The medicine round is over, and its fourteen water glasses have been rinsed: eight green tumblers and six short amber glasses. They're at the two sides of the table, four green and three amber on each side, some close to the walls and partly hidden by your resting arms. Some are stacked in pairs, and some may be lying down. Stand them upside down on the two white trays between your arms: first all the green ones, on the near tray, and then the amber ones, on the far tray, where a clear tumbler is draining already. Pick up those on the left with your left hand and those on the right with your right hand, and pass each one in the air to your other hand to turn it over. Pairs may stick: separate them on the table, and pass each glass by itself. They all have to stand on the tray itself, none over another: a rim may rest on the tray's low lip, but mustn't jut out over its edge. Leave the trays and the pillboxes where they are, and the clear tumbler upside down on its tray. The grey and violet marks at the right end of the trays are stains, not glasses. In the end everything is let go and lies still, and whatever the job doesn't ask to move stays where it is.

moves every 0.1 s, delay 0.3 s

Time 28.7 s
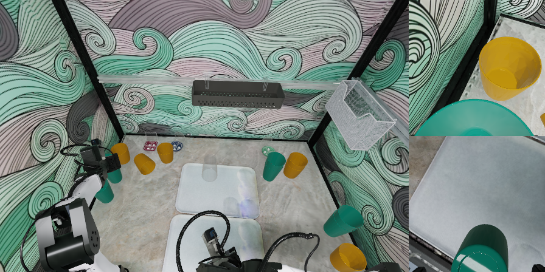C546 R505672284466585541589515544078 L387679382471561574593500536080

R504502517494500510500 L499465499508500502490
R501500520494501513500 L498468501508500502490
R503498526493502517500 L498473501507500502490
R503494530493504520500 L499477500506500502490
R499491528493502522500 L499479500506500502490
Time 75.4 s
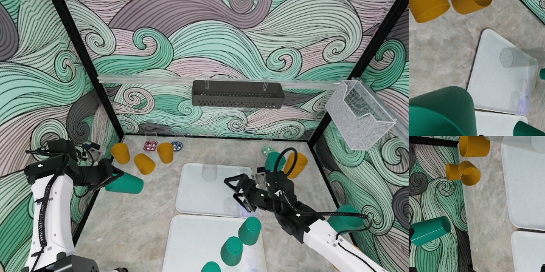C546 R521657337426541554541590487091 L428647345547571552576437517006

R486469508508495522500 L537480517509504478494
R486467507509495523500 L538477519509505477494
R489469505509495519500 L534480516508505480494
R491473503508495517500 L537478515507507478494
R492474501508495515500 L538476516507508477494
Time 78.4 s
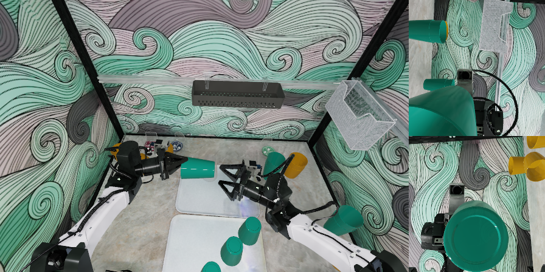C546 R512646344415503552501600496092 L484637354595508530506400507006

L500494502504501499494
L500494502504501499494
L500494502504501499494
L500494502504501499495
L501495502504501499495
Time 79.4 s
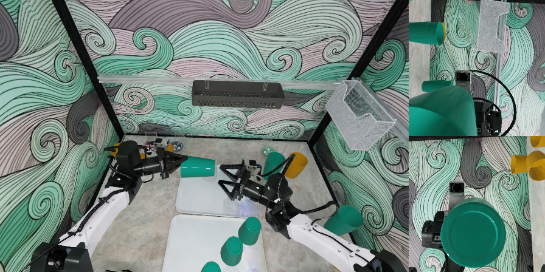C546 R512645344414502551501600497092 L484636354595507530505400505006

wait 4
L501499501
L500497501
L500496501
L500496501
L503499495501498500495
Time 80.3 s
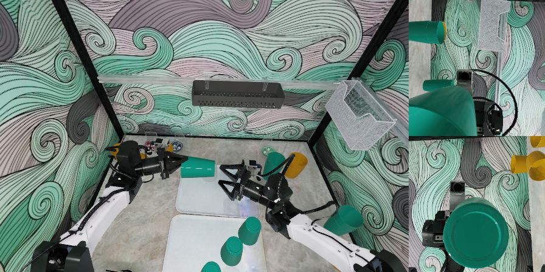C546 R512645344414502551501600497092 L484637354595507530506400505006

L505501489501497500495
L514502484501496500495
L521500481500497500495
L524495483501497499495
L522494488501496499495
L516497492500495499495
L512498494499495499495
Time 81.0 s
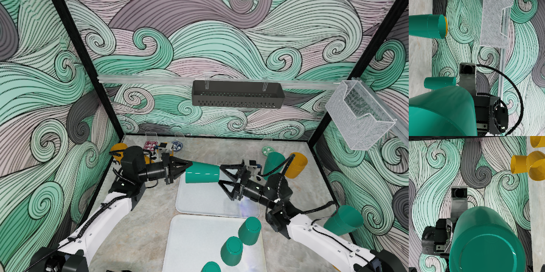C546 R512645344414502551501600497092 L491638348596507528507400504006

R500500500500500500460 L505498497499495499495
R500500500500500500460 L500497498499496499495
R500500500500500500460 L498497499500496499495
R500498500501500500460 L498498498499497499495
R500498500501500500460 L498498499499497499495
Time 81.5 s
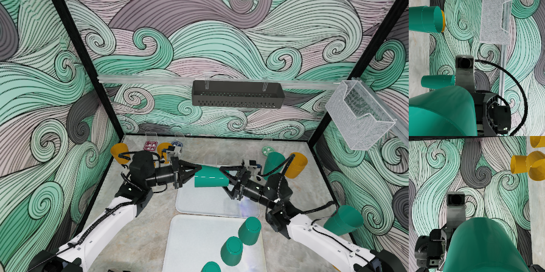C546 R512646344414502551501600497070 L496638345595507529507400503006

R500498499501500500460 L498498499499497499495
R500498500 L497498498499497499531
R500498500 L497498498499497499531
R500498500 L496498498499497499522
R500498500 L496499499499497499500
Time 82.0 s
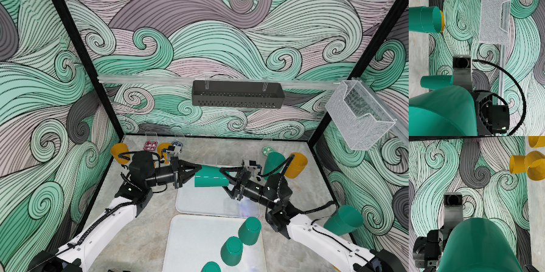C546 R512646344414503551501600497065 L496637345595507529506400503009

R511498497 L487500497498497499500
R521498494501499498490 L478501496498497500500
R524498485503497493490 L465504493498496499500
R520491476506494489490 L457508491498496499500
R511491472507493489490 L463512489498497499500
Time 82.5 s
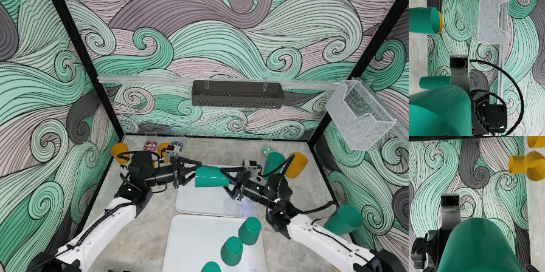C546 R514647344414504551502600496065 L495637345595506530506400502035

R509497469507491485490 L467517488499497498500
R509503469506491481490 L468520488500496496500
R508502475505493483490 L475517490500496496500
R508497472507492482490 L480512492501496496540
R510496468508491480490 L484507492503496497540
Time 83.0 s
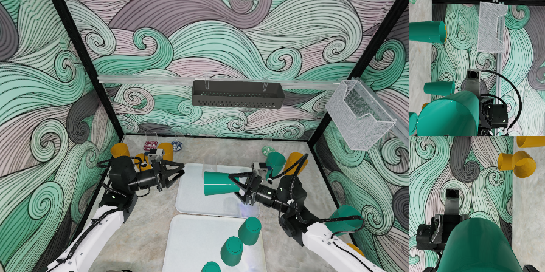C546 R521647337413512548515599502065 L480640345593505537504400503035

R512496463509490477490 L488504493502496497538
R513496459509489476490 L492501495501497498517
R514499458509489475490 L497498496500499499509
R514504458508490474490 L498499497
R515506457508490473490 L497500497
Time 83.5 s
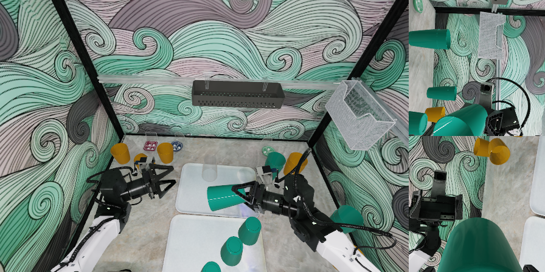C546 R525647327414530542538592512065 L473646343591501542501400501087

R516506457508490473490 L497501498
R518505458508490473490 L497501498
R520504459509491473490 L497501499
R521504460509492473490 L497500499
R523504460509492472490 L497501499
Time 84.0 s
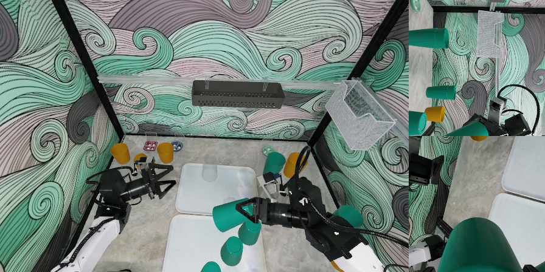C546 R528647313422551535561575527065 L473645343591500541500400500091

R524503462509493472490 L497501499
R526502464510494473490 L497501499
R527503466510495473490 L497501499
R529502467510496473490 L497500499
R530506470511497473490 L497501499
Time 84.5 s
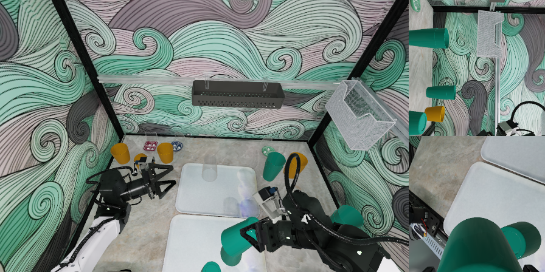C546 R531648296438572530576546546065 L473645343591500541500400500091

R530512474511499473490 L498502499
R528526485509502478490 L499503499497499499500
R525535496508505483490 L499504500497499499500
R521542502507506488490 L499504500497499499500
R516530503505506492490 L499503499
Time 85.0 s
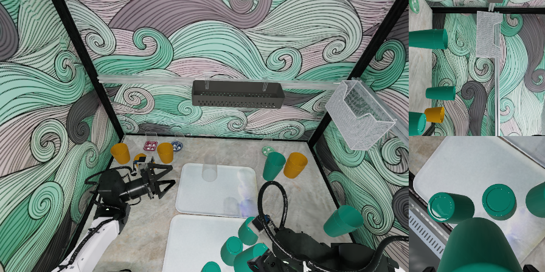C546 R535651281455584530576519562065 L472644342591500541500400499091

R508526503505504497490 L499504500
R503527505504504500490 L499504500
R503536504504502499490 L499504500
R502526503503502500490 L499504500
R499521503504502501490 L499504500
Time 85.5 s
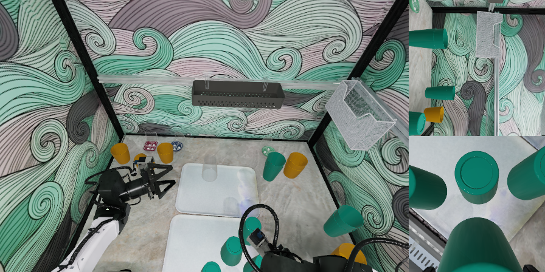C546 R540666280470589534579503561065 L472644342591500541500400500091

R498518503504502502490 L499503500
R500520503504502502490 L499502500
R501517503503502501490
R501512503503502502490
R500505503503502502490
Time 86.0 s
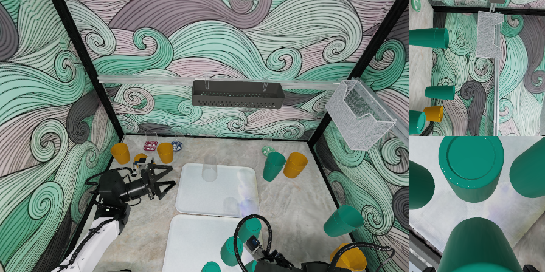C546 R541679280473590534579500562065 L472645342591500541500400502091

R501505503503502502490
R502504503503502501490
R503506503502502500490
R504506502502502500490
R503507502502502500490
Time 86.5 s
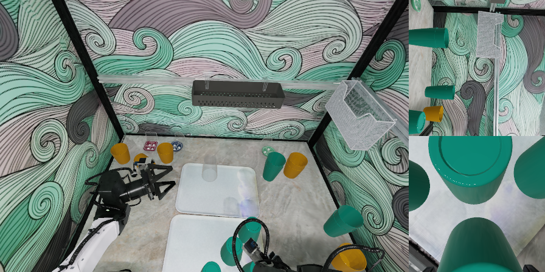C546 R540685280472589535579501562065 L472645342591500542500400502091

R504507502502502500490
R503503502502502500490
R503500502502502500490
R503498502502502500490
R504498502502502500490
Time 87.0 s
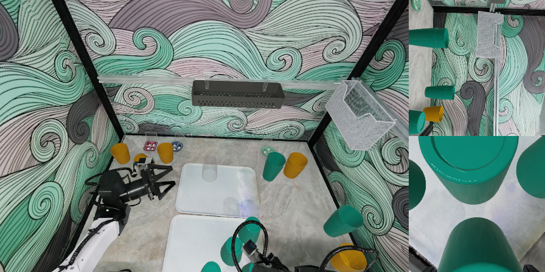C546 R540689280472589535579500562065 L472645342591500542499400502091

R505498502502502500490
R505498502
R505499501
R505500501
R505500501
